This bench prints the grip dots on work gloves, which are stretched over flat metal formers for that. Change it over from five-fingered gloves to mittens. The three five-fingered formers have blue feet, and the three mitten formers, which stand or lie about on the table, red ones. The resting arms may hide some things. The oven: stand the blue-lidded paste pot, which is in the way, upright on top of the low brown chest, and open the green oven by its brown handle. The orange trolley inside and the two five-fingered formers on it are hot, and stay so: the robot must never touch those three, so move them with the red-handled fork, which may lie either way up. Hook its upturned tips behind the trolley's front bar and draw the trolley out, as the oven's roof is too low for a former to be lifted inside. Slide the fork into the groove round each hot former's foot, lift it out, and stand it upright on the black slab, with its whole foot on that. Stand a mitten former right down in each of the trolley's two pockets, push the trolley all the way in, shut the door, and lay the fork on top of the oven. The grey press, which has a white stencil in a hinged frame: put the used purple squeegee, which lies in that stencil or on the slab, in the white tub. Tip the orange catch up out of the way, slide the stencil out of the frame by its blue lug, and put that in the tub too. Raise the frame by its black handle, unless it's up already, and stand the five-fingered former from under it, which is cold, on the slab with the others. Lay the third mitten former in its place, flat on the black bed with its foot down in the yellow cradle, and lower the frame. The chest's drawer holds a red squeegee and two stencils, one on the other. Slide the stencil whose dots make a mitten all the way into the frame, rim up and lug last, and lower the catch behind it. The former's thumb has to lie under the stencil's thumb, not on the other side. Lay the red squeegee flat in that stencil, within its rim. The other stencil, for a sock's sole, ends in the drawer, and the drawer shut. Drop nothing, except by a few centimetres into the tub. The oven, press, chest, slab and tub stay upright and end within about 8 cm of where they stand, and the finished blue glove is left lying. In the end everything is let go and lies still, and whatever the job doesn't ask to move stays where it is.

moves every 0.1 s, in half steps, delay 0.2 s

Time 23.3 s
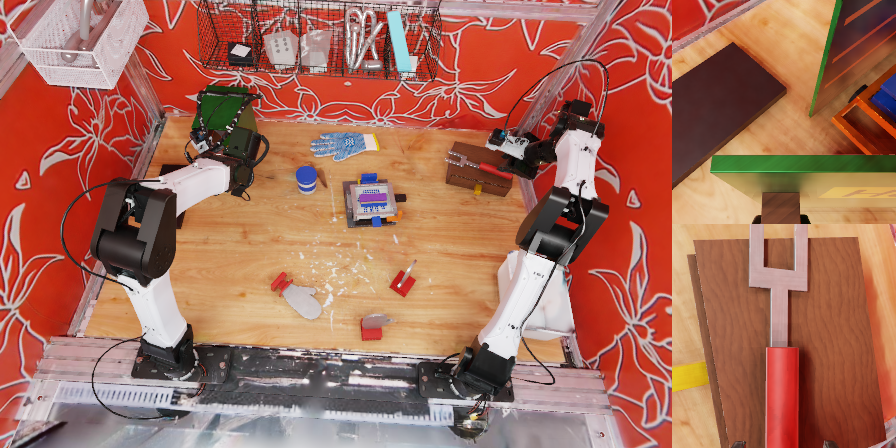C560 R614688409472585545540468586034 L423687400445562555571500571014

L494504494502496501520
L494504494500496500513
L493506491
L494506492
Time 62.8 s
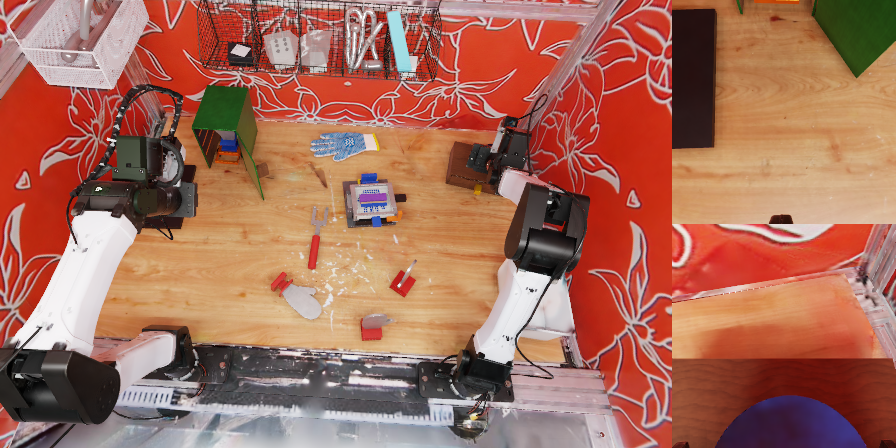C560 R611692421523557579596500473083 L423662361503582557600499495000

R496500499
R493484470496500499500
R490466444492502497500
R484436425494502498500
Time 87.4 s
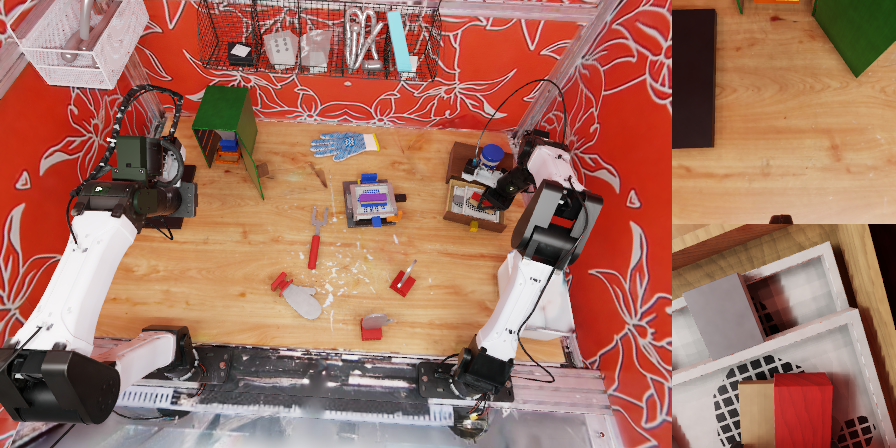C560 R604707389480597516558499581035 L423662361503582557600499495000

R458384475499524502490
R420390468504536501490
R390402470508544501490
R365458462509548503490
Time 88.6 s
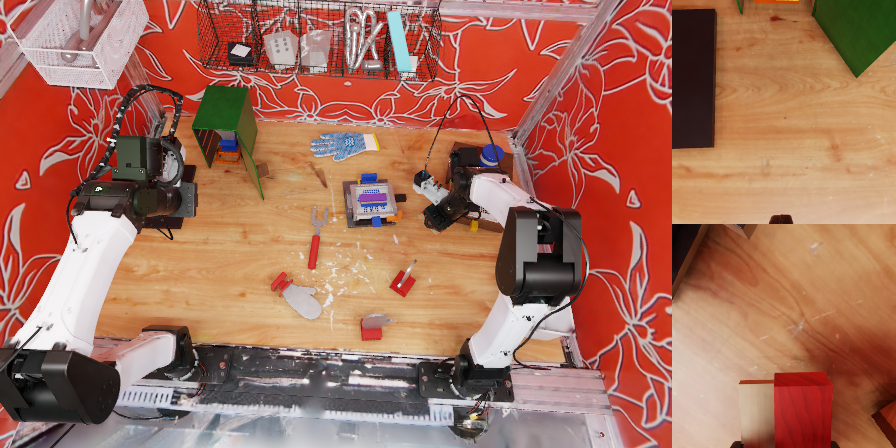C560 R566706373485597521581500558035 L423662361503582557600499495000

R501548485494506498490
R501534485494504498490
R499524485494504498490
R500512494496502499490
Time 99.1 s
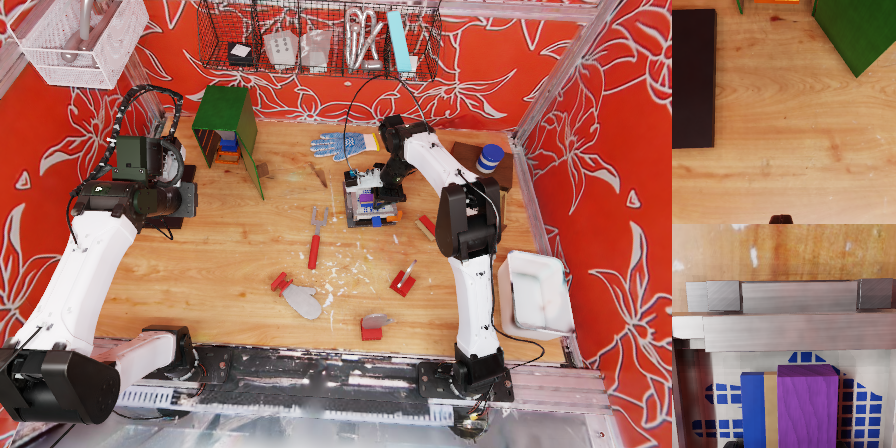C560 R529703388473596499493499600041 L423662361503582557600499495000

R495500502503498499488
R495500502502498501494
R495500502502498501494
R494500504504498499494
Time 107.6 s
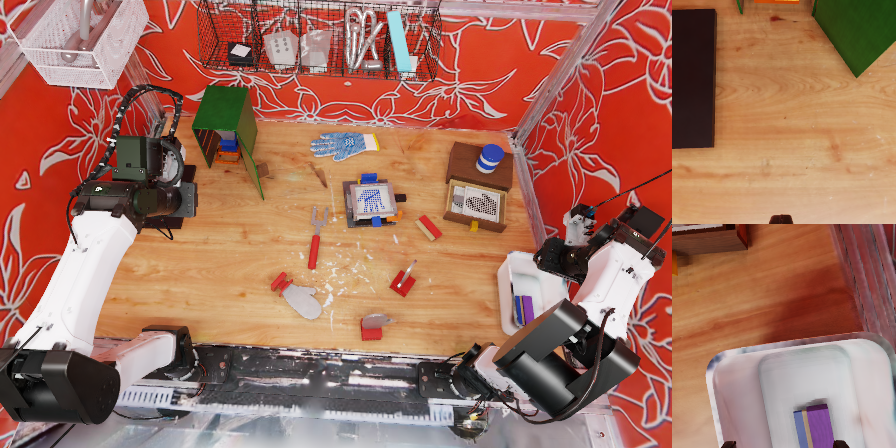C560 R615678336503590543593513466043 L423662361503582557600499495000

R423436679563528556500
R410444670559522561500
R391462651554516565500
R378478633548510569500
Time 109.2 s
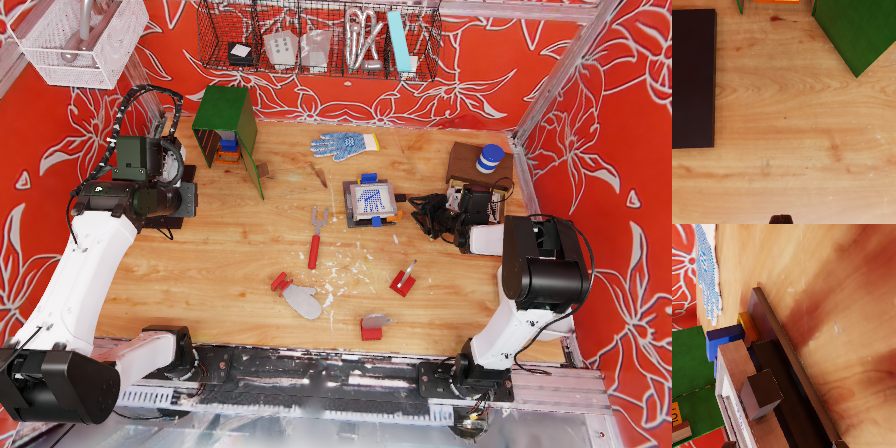C560 R553702384445551566531586460042 L423662361503582557600499495000

R502474513515498501500
R502476513515498501500
R502476513515498501500
R502476511513498500500
R501478511513498500500
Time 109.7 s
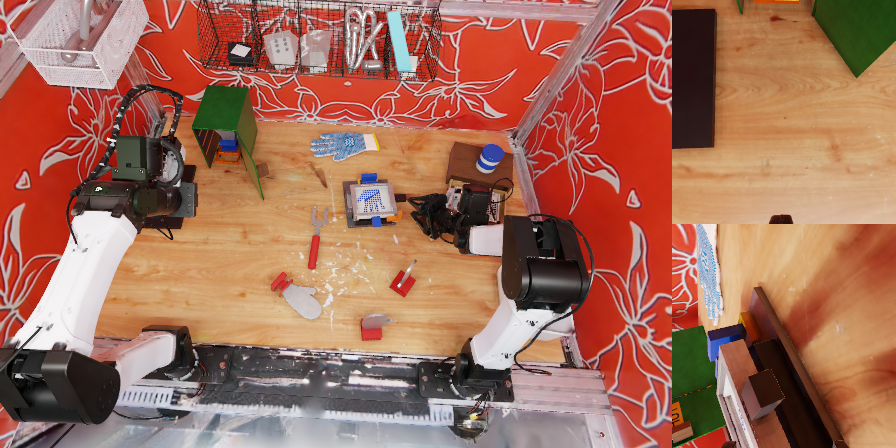C560 R553702384445550567530587460042 L423662361503582557600499495000

R501478511513498500500
R501478511512498502500
R501478511512498502500
R501478511513498500500
R501478511513498500500
R502478511513498500500
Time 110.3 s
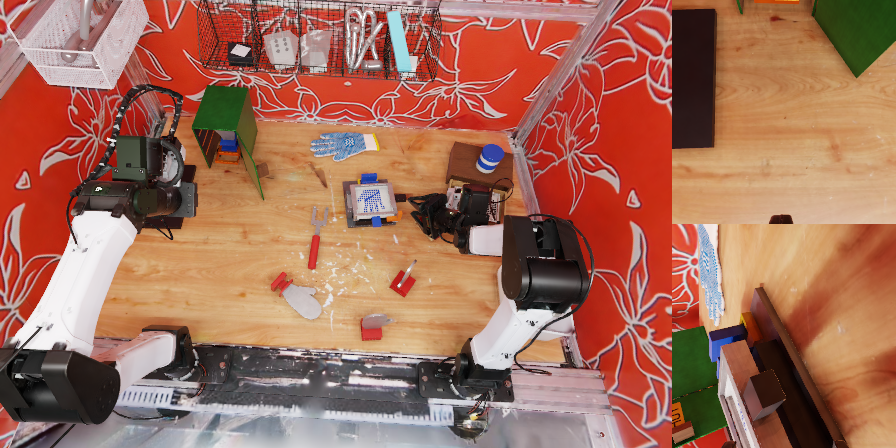C560 R553702384445550567530587460042 L423662361503582557600499495000

R501478511513498500500
R501478511513498500500
R491472539521498501500
R482466559527500501500
R482462564527500501500
R482464564526502498500
R485468561523504500500
R489474551520504498500
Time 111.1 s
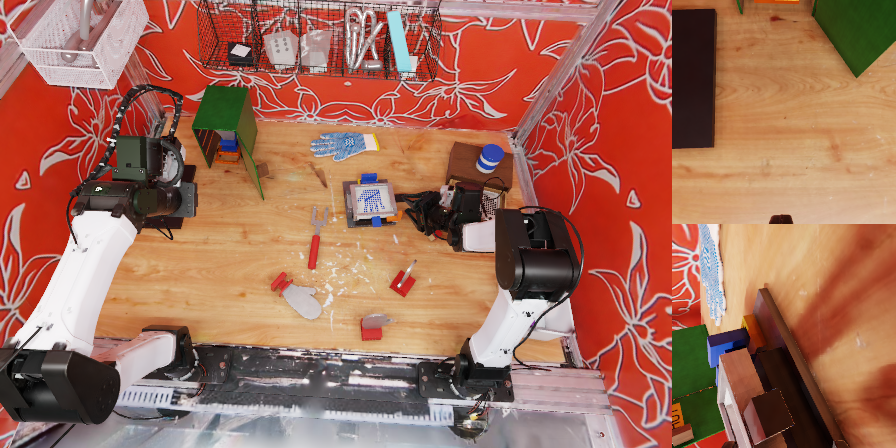C560 R549703388443548567530588462042 L423662361503582557600499495000

R490482541517502500500
R493480538515502499500
R496478537517502500500
R500472532517502500500
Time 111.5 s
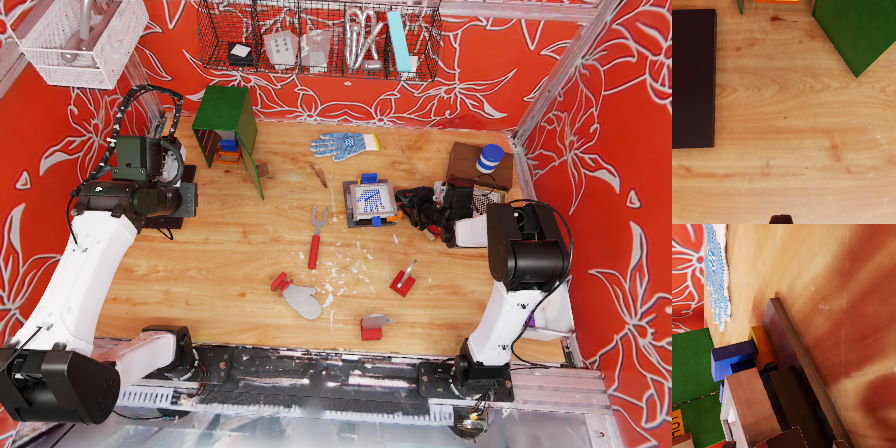C560 R546704392443547568530588464042 L423662361503582557600499495000

R504470527517502500500
R505472523515502499500
R504476518513502498500
R504482514511502499500
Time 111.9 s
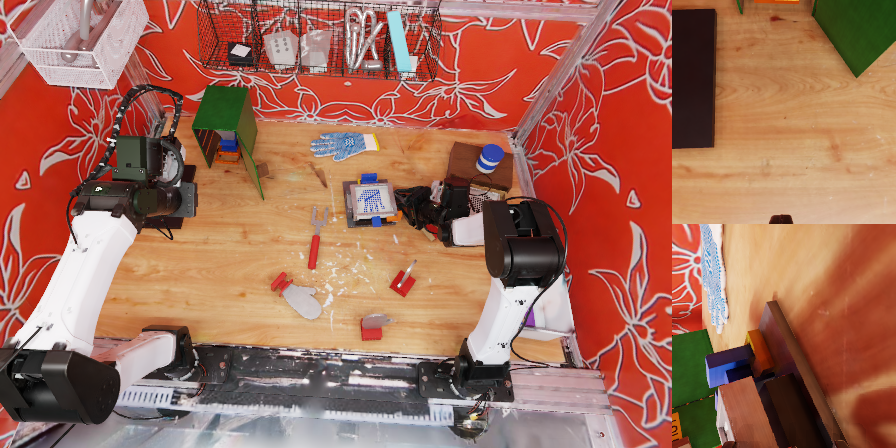C560 R545705393443547567530588463042 L423662361503582557600499495000

R503486510507500498500
R504490506
R504490506
R504490508507500498494
R504490508507500498494
R504490506505500498488
R506494506504502499488
R507496505503502499490
R508500503501502498493
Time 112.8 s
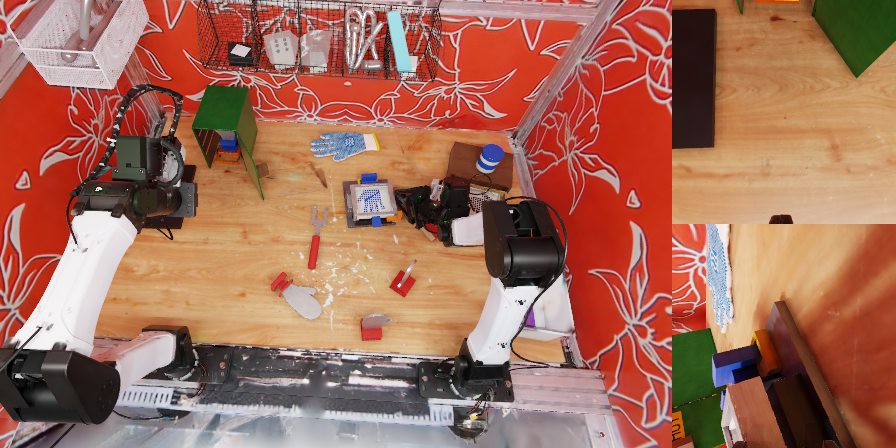C560 R545704393443546568529589465032 L423662361503582557600499495000

R508500503501502498494
R508500503501502498494
R508500503501502498504
R508500503
R508500503
R508500503
R506500502
R504500501
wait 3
R504484501505500485500
R506468502509502469500
R510460501510502459500
R515458501510504453500
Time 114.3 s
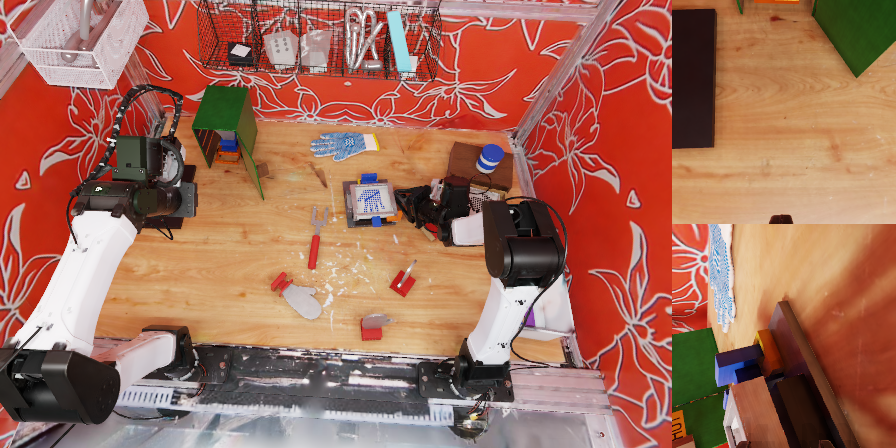C560 R545704393443546568530589465030 L423662361503582557600499495000

R511450499513502445505
R505436498517500438500
R499424497522498431500
R492418497522496429500
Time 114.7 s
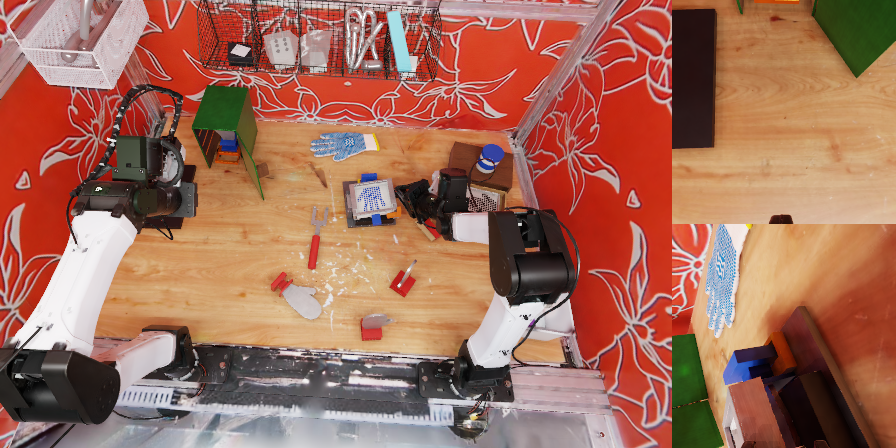C560 R545698393453554570546582467026 L423662361503582557600499495000

R486418497524494432500
R480416497523494434500
R472416497523492434505
R465416496523492434500
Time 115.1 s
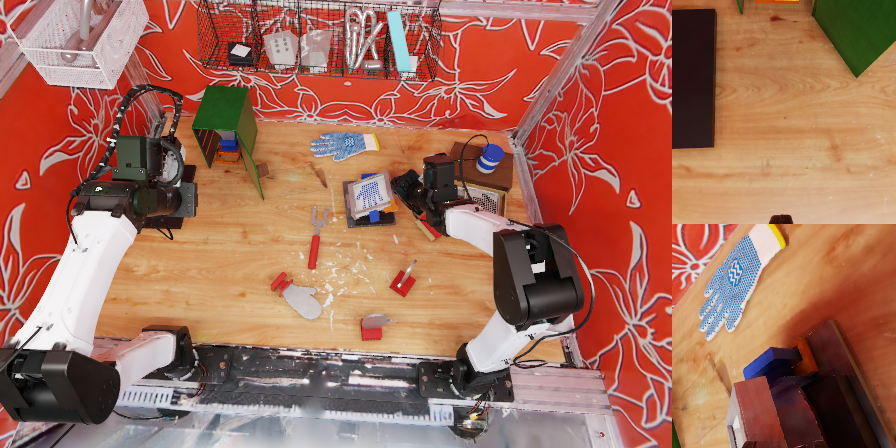C560 R541688393469560574570567475025 L423662361503582557600499495000

R457432496518488434500
R452448498515488433500
R448454497512486434500
R444458497512486434500
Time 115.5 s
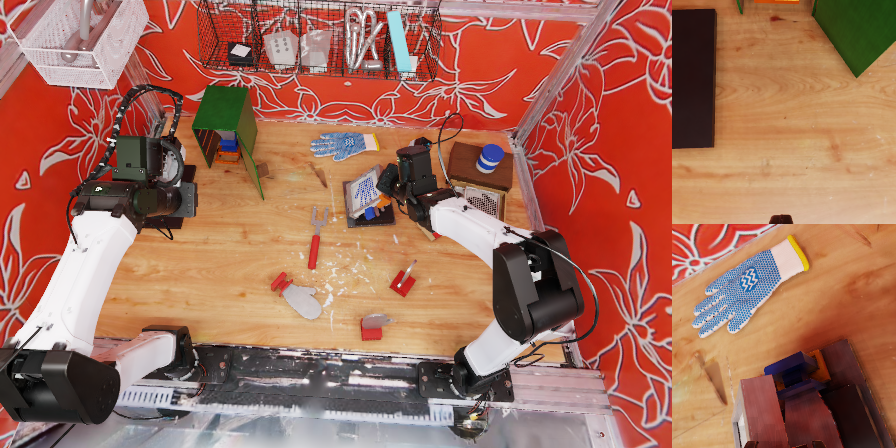C560 R534679392484561578589544484023 L423662361503582557600499495000

R439466498511486436506
R436472497509486437500
R431480497508486439500
R431488497506486441500
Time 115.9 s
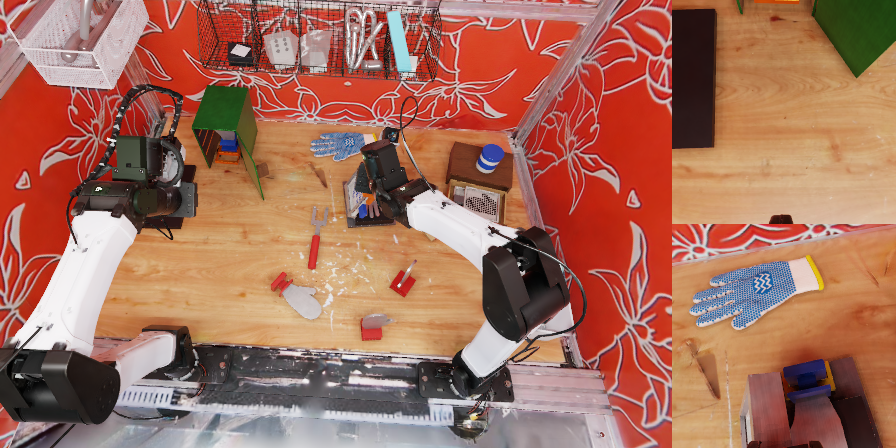C560 R524673391497560580599514493021 L423662361503582557600499495000

R433494498506486445500
R435498499504488451500
R441498501505488466500
R444496502505490479500
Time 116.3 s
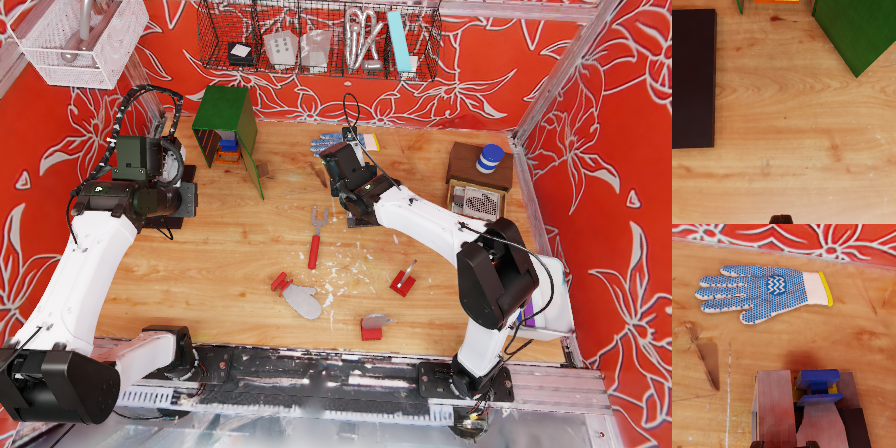C560 R512672390507558581599485502019 L423662361503582557600499495000

R500500500500500500500
R500500500500500500500
hold
R500494500
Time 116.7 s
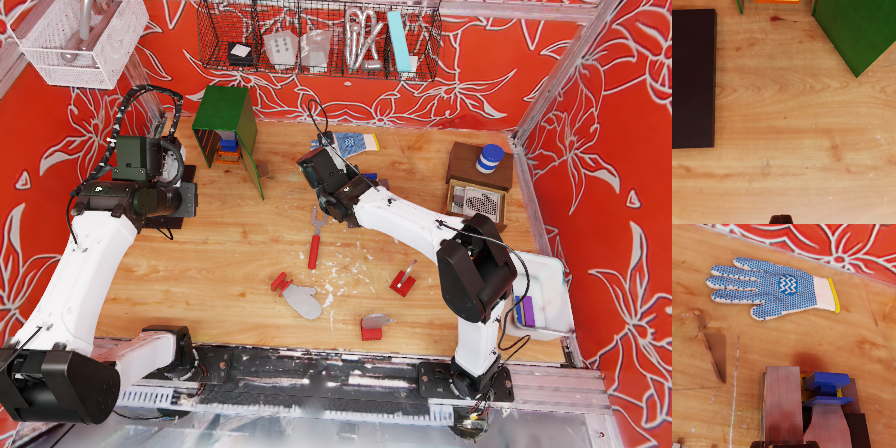C560 R506673389510557582596473507019 L423662361503582557600499495000

R500494500
R500496500
R500498500500500500500
R500500500
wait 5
R490494503503500503500
R480486508507500505500
R476484509509500505500
R473482512509500505500
R473482512508500507500
R475482510508500507500
R478482509508500507500
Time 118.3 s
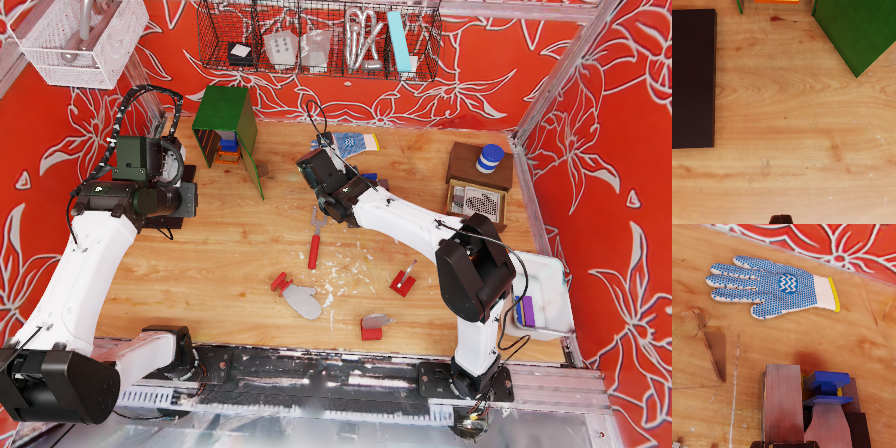C560 R505673389511557582596472507019 L423662361503582557600499495000

R483486507506500506500
R487490506504498506500
R487490506504498506521
R487490506504498506521
R485490506504498506512
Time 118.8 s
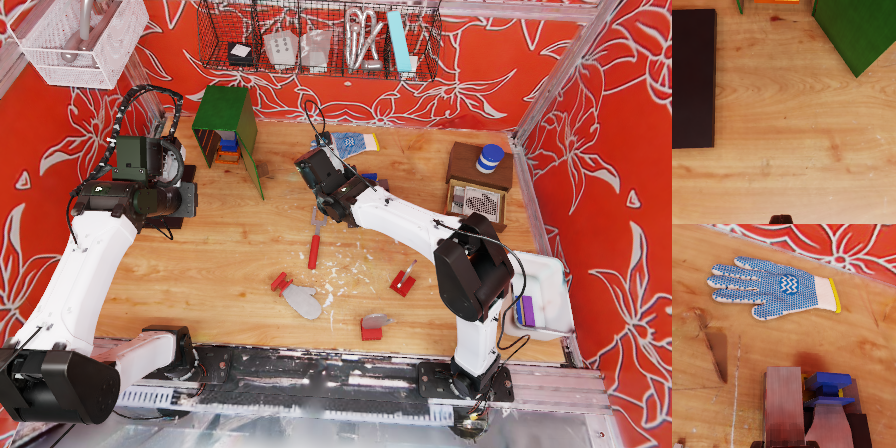C560 R505673390511556582596472507019 L423662361503582557600499495000

R485490506504498506500
R487490506504500506500
R487490506504500506500
R487490506504498506500
R487490506504498506500
R485490506504498506500
R487490506504500506500
R487490506504500506500
R487490506504498506500
R487488506504498506500
R487490506504498506500
R485490506504500506500
R487490506504500506500
R487490506504498506500
R487490506504498506500
R487490506504498506500
R501476473500502500500
R515464439493504495500
R522448410486500497525
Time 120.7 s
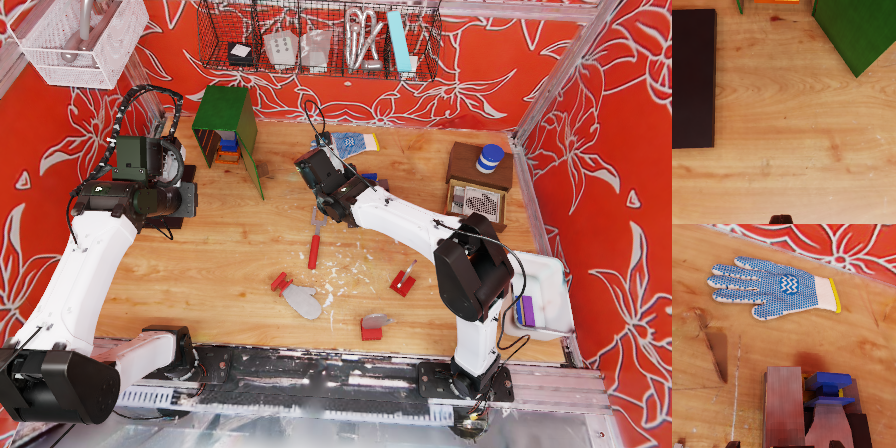C560 R505673389511557582596472507039 L423662361503582557600499495000

R530424396482498504525
R570434414469498517513
R602462432454496524500
R603520495449498531500
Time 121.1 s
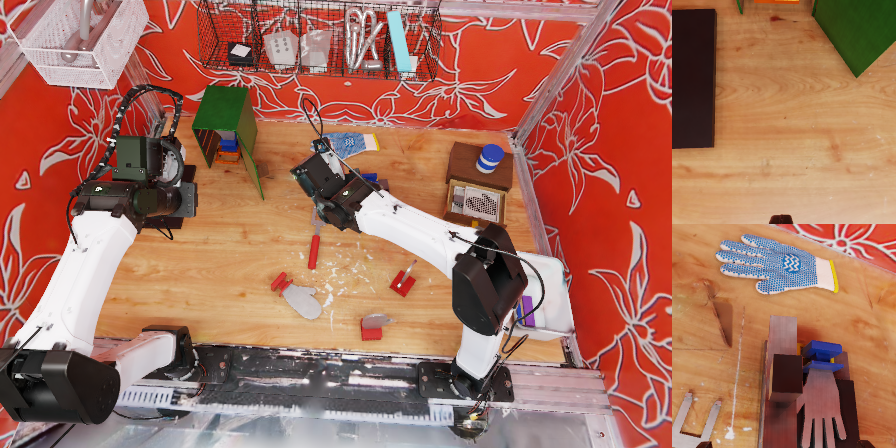C560 R506667378509562578595471512063 L423662361503582557600499495000

R593570549450502534500
R553616584456500529500
R519638598462498525500
R493620595474496521500
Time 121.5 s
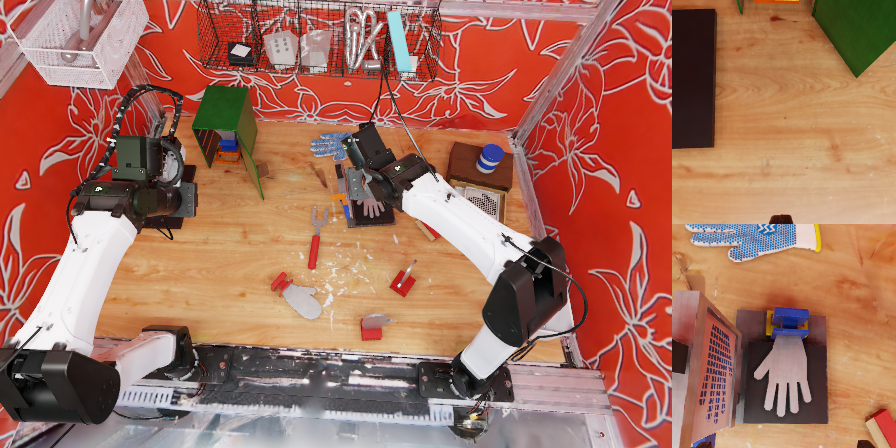C560 R524667380503578563599488510063 L423662361503582557600499495000

R484590590485496520500
R485548569497498516500
R490528554501500511500
R496510535504500506500
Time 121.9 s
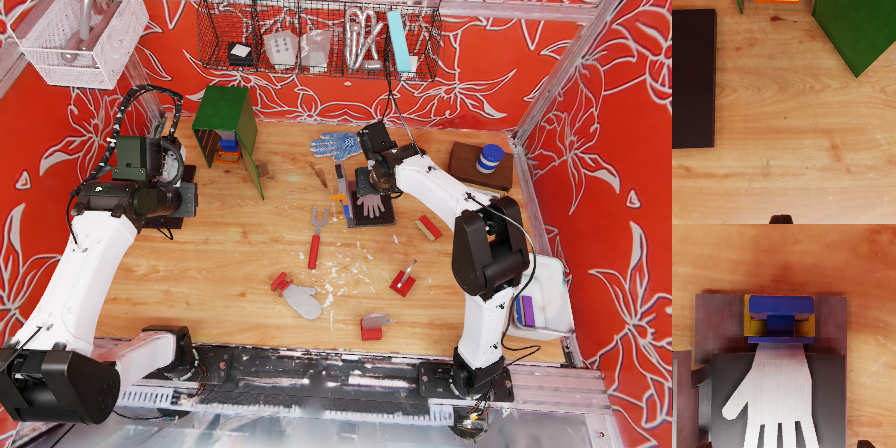C560 R528691392499589546599496509063 L423662361503582557600499495000

R496500524505500504500
R496494518505498504500
R497492516
R495494515
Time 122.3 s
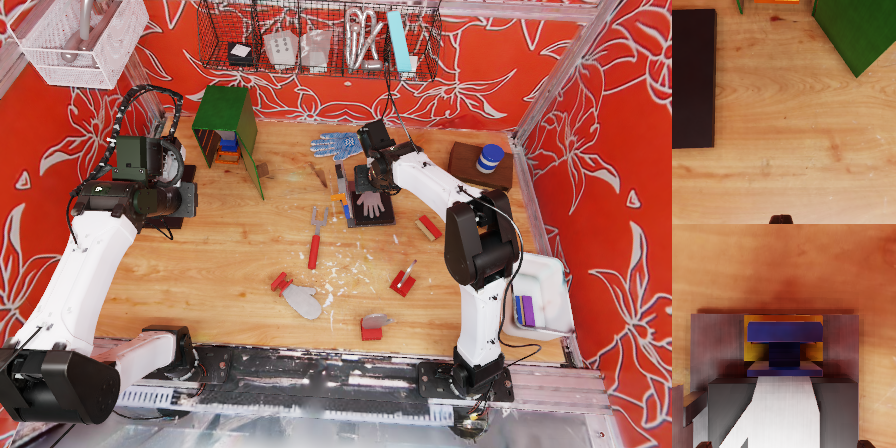C560 R528694396498589545600498509063 L423662361503582557600499495000

R497494516
R497494516
R497494514
R497492516
R497494514
R497494514
R497494514
R497494514
R497494514
R497494514
R499496510
R500500506
hold
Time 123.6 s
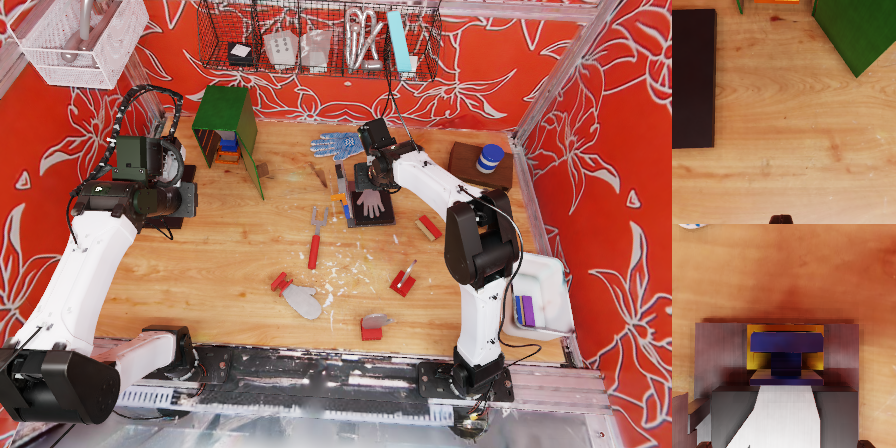C560 R527693398497588547600499509063 L423662361503582557600499495000

hold
R497514514502502501500
R495526528503502503500
R495542532
R496546530
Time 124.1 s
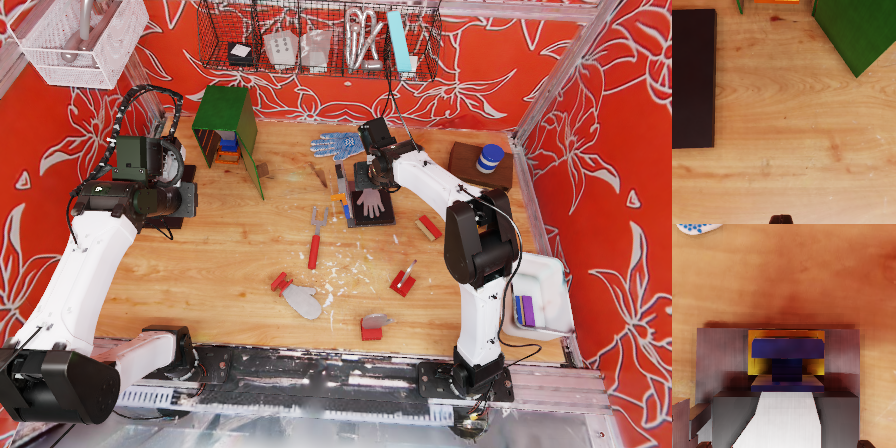C560 R527693399496588548600499509063 L423662361503582557600499495000

R497530520
R496522518
R496514518
R496516518
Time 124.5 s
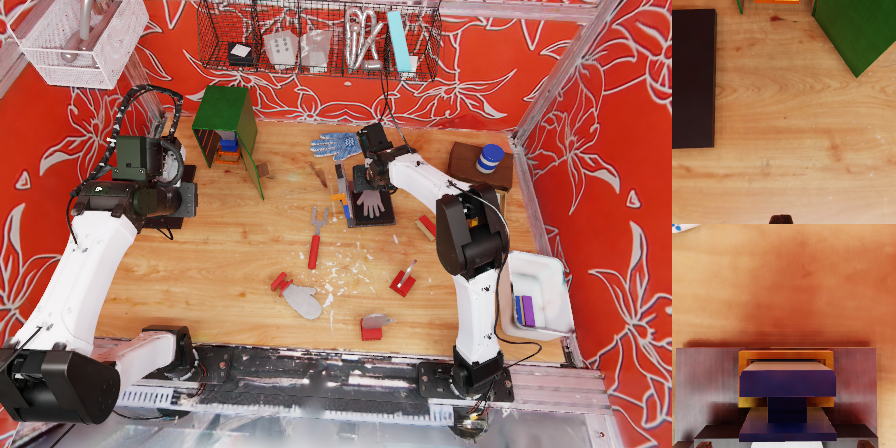C560 R527701402497588547600499509063 L423662361503582557600499495000

R499520515
R499514510
R499512508500500500500
R500512506
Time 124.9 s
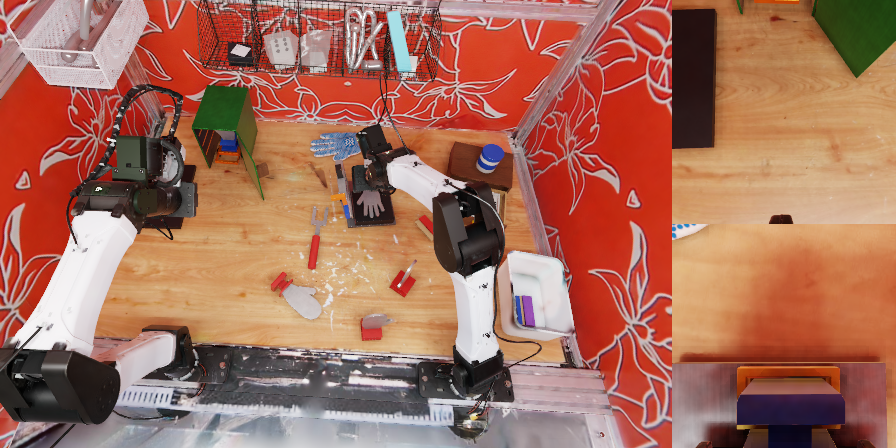C560 R527703404496588548600500509063 L423662361503582557600499495000

R500514506498500499500
R501514504
R501510503
R501506498
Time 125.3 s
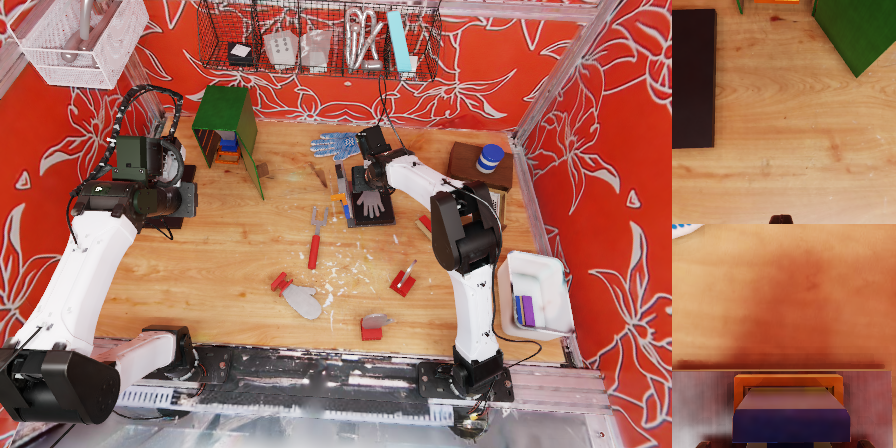C560 R526705405496588548600500509063 L423662361503582557600499495000

R501502496
R504500495
R504500495
R504502495
R504502495
R502500494
R502500494
R502500494
R502502494
R502502494
R502500494
R502502494
R502502494
R502500494
R502502494
R502502494499502497460 L513490506511496493540
R502500494499502497460 L527478514519492488540
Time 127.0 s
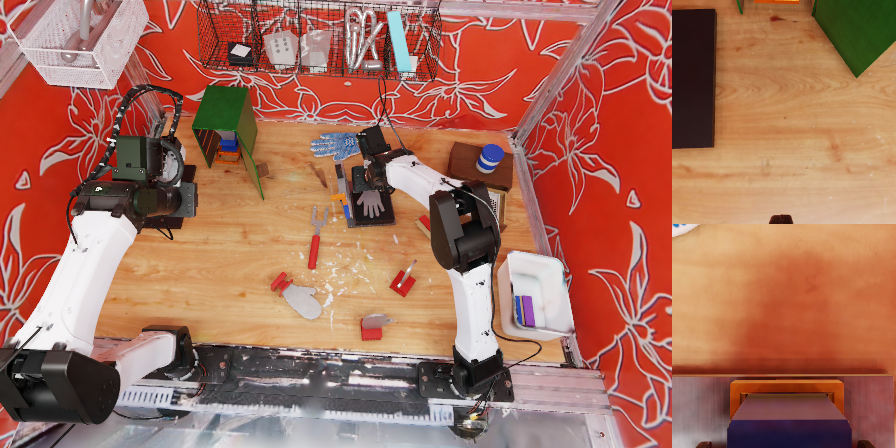C560 R527706406496588548600500509063 L423662361503582557600499495000

R502502494498502499460 L571458522536492474529
R500502494498500499460 L610438532550496464507
R500502494498500499460 L638424535560498455500
R500502494498500499460 L646414538566496451500
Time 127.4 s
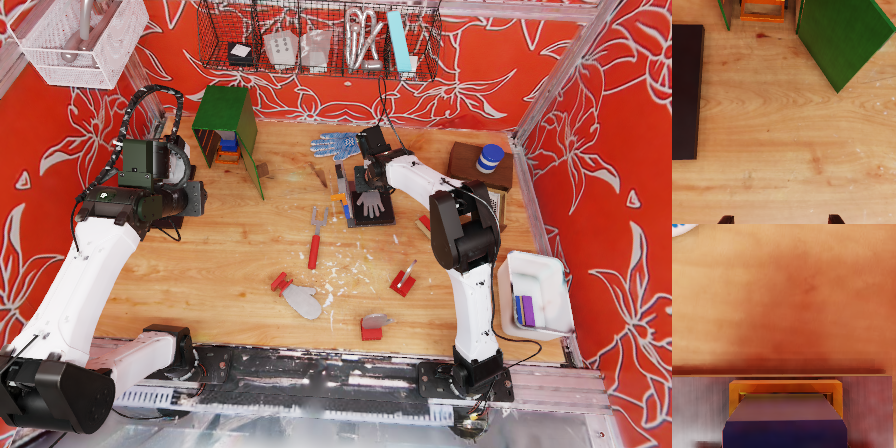C560 R527706406496588548600499508044 L428661362506578562600495496042

R500502494 L648410536565496446500
R500502494 L649406535566496444500
R500502494 L645408529561498445500
R500502494 L644416524557500446500
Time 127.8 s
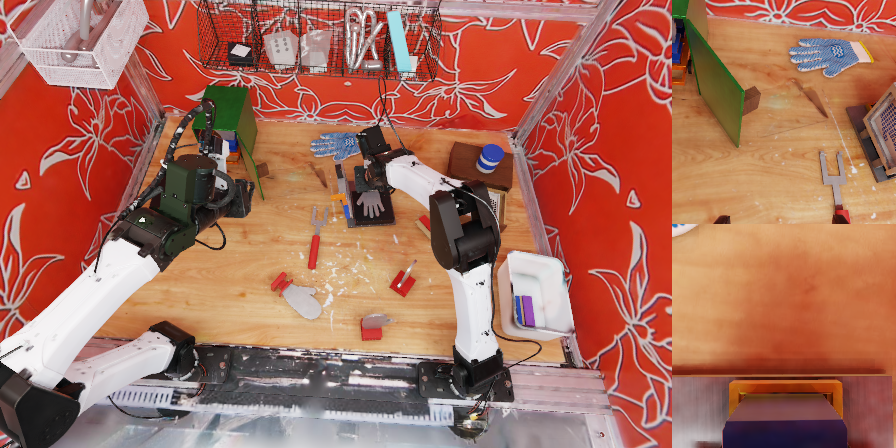C560 R527706406496588548600499508044 L457652364528553580595476482045

R501480492 L618436520545500456500
R501458490 L592448515538498464500
R503432484497504503490 L572446512535496467500
R503408480496508505490 L569446509534498469500
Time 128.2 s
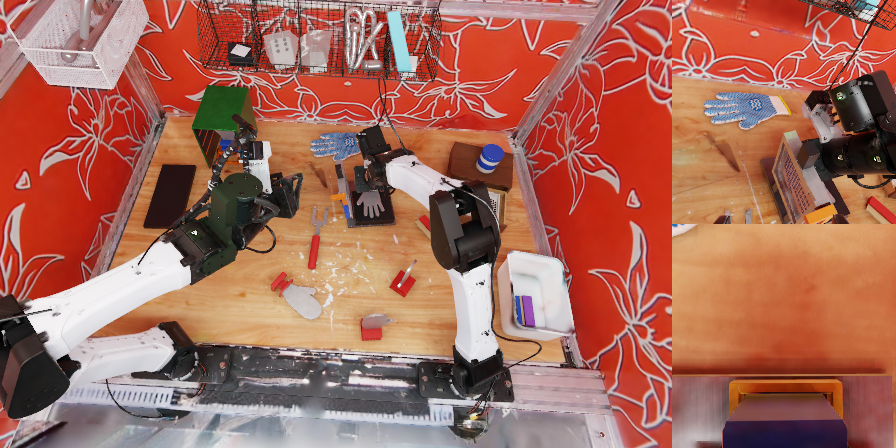C560 R527706406497588547600499508044 L481646366542528586588463469045

R504366476497524520490 L569448509532500469500
R505330474501540534490 L569448507531500471500
R505302480508556549490 L568448505531500471500
R510296484513566560490 L569442503533502471500
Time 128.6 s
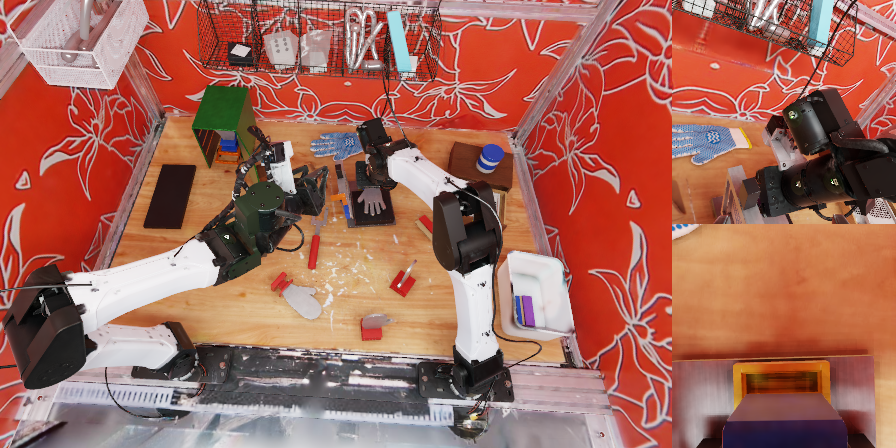C560 R527698404497590544600502504044 L493642367546511588582457462045

R515312480509570565490 L575440503536502470500
R518332479506570568490 L583436503536502470500
R515352475506570570490 L577460503524504479500
R514362473505568572490 L563484503513504487500
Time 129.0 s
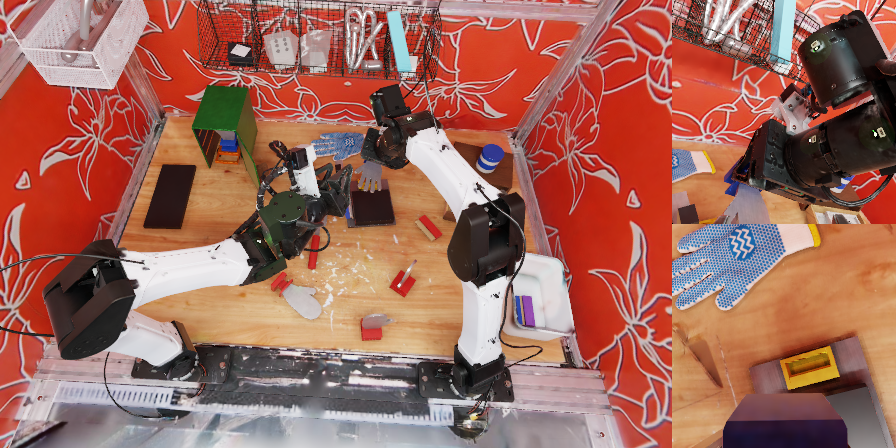C560 R528672403488585551593527476044 L506641368549496587577455455045

R512372470504566573490 L534486501509500493500
R512376470504564575490 L517484500506500496500
R514384473507562579490 L507484498506498496500
R512394472506560580490 L504484499
